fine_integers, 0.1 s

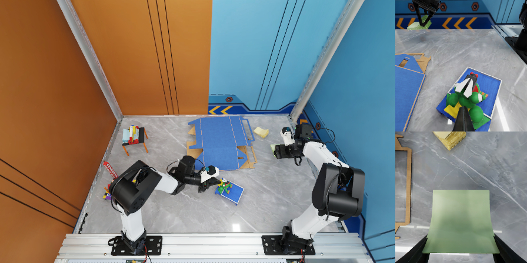R 394 -377 88, 47 2 -88, 6 -100 2, 74. L 241 -39 73, -1 -95 -32, -100 1 -1, 0. Camera -135 49 875, 65 1 -76, 0 -100 -1
39405,-37729,8771,-30454,-1046,-7629,7433,24107,-3875,7291,14316,-14606,10392,0

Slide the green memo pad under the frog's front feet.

36739,-34512,10282,-29754,-2955,-7875,7192,23889,-3407,5954,14516,-14653,10196,0
